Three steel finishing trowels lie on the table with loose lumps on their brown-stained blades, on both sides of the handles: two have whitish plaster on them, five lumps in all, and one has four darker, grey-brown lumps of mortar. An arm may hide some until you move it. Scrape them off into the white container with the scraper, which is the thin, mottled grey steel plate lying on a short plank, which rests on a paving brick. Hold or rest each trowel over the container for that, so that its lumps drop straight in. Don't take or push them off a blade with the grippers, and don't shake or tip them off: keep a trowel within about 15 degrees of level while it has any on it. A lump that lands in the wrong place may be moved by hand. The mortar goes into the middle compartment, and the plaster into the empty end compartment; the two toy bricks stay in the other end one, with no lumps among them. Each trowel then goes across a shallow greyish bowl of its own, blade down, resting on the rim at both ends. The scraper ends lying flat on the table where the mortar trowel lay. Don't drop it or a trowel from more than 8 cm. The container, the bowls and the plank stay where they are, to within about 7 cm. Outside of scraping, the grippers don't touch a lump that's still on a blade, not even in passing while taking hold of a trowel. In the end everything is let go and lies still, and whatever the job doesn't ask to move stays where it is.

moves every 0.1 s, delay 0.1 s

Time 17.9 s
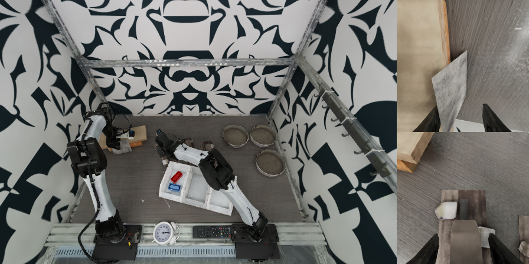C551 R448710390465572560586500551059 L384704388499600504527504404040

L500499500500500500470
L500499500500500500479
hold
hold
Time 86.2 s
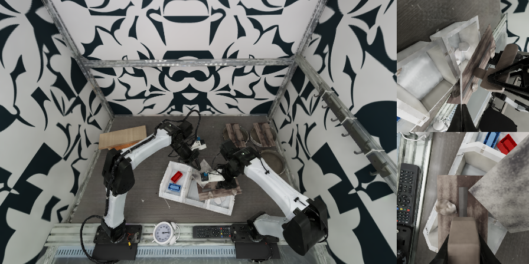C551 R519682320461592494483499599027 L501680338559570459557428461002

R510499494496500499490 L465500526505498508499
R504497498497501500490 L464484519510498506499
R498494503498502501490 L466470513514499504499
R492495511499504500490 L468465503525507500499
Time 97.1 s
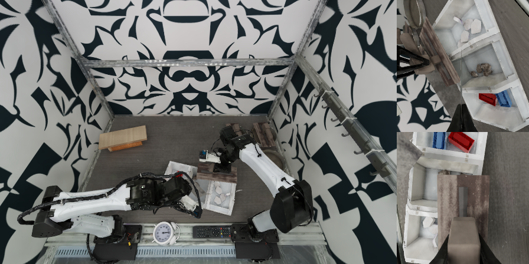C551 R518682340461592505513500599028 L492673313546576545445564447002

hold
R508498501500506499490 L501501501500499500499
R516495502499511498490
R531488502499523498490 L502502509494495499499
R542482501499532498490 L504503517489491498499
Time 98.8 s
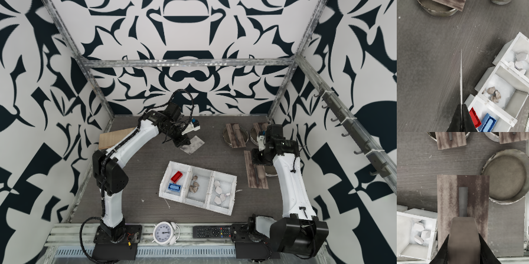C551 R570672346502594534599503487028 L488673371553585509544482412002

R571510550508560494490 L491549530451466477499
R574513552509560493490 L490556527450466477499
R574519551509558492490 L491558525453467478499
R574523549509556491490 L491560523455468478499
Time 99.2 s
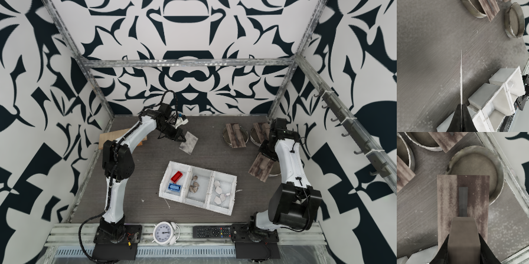C551 R588680357520595525577501436028 L482688384566575498565442451002

R561520542509545492490 L496548517466476481499
R548515536510535492490 L502534513477482483499
R530512520507522492490 L507518505486491487499
R519513508503514492490 L508511499491496490499
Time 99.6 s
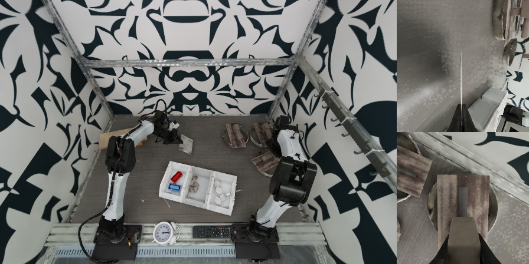C551 R602691366529595515545501411028 L477702393575566498565425490002

R515508504502508493490 L508509494493500492499
R514508502500506493490 L506512491493501494499
R513504503500505493490 L505513489493502495499
R514501505500504492490 L504514488492503495499
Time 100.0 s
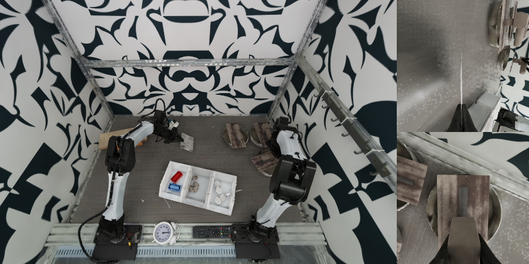C551 R603693367530594515539502408028 L478701395578563501563422493002

R514501505500504492490 L504514487493503495499
R513501504500504492490 L504514487493503495499
R512501504500503493490 L503512488494503496499
R509500503500502495490 L502507493496502497499
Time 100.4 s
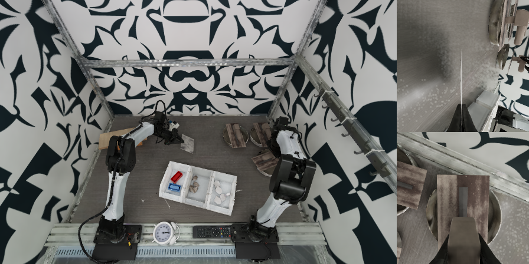C551 R604693367532593515537502407028 L478703393579561498561421496002

R506499502500501496490 L501502496
R503499501 L500499497
R501498500 L500499498
hold
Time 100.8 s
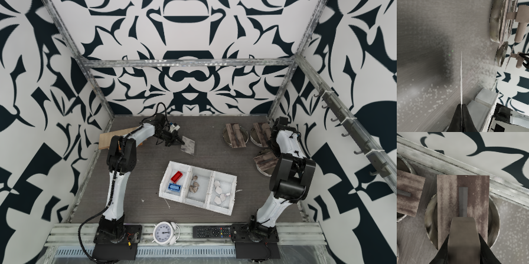C551 R606693368537592514536500407028 L479705392581559495559419497002

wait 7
R499502500 L499501501
R499504501500500502490 L498503502500500502499
R499512501 L499510502
R499520502 L499516502
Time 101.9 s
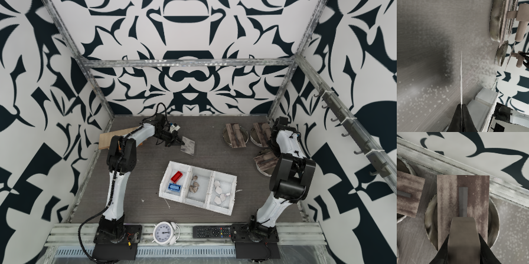C551 R607693368537592514536500407028 L479705391581559494559419497002

R498525502 L499518503
R498526502 L499521503
R498520504500500501532 L501518504501500504540
R498514505501500501532 L503513504502500506540
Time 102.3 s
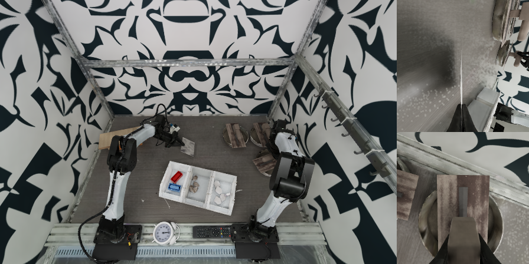C551 R606699367537592513536499407029 L479707391581559494559419498008

R499509504501500501527 L504510505503500508528
R499510499 L505508504503500510500
R495499498499499502500 L504508504502500511500
R491488499500498501500 L501509505502499511500
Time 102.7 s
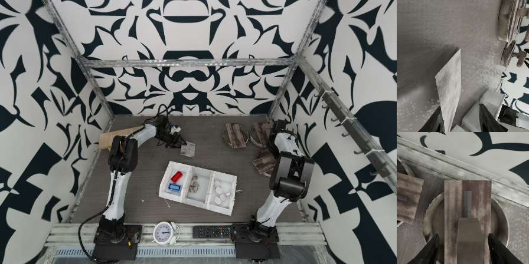C551 R607699369538591516536502407058 L480709391577563494563422497043

R488474496 L495512505502500513500
R484460494 L490516504503501515500
R486440491501500501500 L483517506503500516500
R488429485 L477518506502500516500
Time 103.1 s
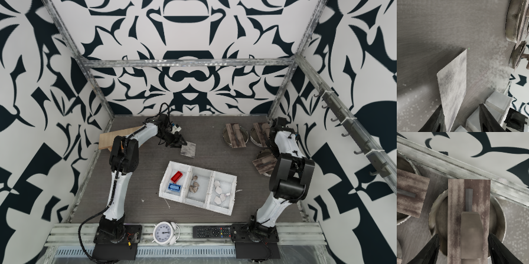C551 R605692370538591518537503407058 L479710392571570495570429495043

R492446484496501502534 L476500507503499513500
R492469483491501503534 L476481508505499509500
R492494483489500503518 L480461505504498506540
R493506485489500503500 L481443503504498504540
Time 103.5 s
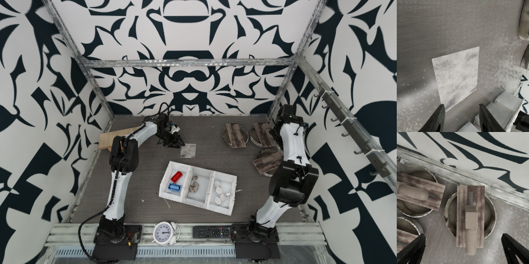C551 R605672369539589522536507407091 L474710391564576495576435493052

R493512490491500503500 L487434501502498504530
R494511494493499503500 L491433498500499504510
R495509496495499502500 L493449496499499504505
R495508497495499502500 L492470494497499504500
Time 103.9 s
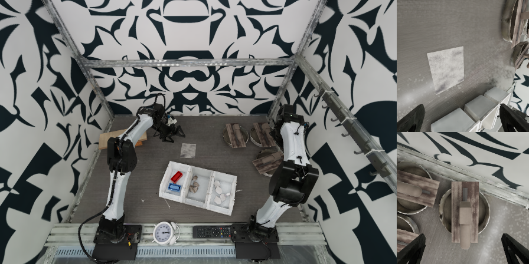C551 R604673367538591517535503406091 L472692394564577498576436492092

R496507498496499502500 L492494492494499505500
R497505499497500502500 L493504495495499505500
R499502500 L494510499496499505500
L494511501497499504500
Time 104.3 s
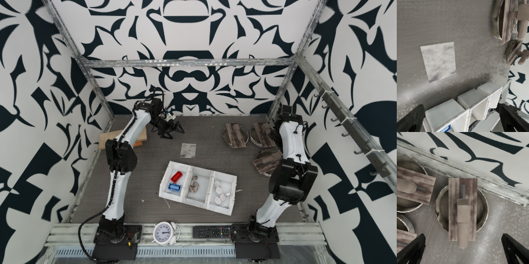C551 R603675366537592513536499407091 L472685392564577496577436493092

L495510503499499504500
L495508503500499504500
L495506504500499503500
L497504503
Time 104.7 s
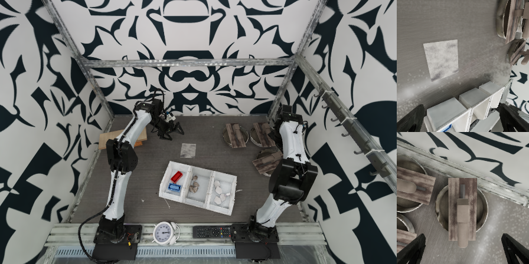C551 R603675366537592513535499406091 L471687391562578495578438495092

L498503502
L498501501
hold
hold
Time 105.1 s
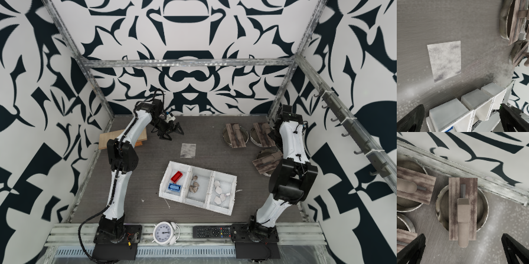C551 R603675366536592513535500406091 L471688392561579495579439495092

hold
hold
hold
hold
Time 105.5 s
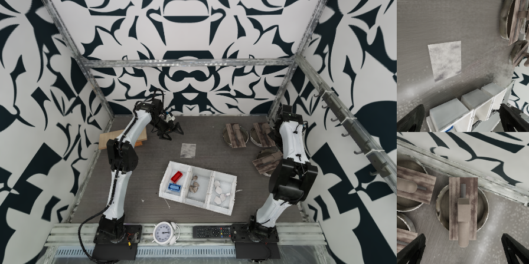C551 R603675366536592514535500406091 L470687392561579495579439495092

hold
hold
hold
hold
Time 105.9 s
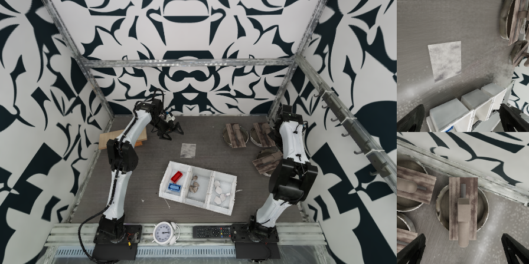C551 R603675366536592514535500406091 L470688392561579495579439495092

hold
hold
hold
hold
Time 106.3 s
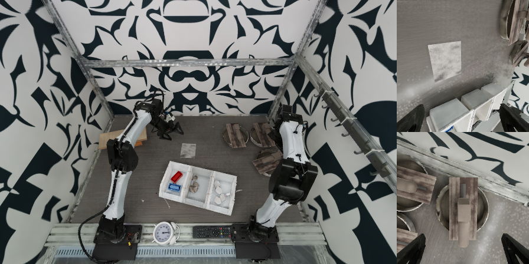C551 R603675366536592514535500406091 L470688392561579495579439495092

done
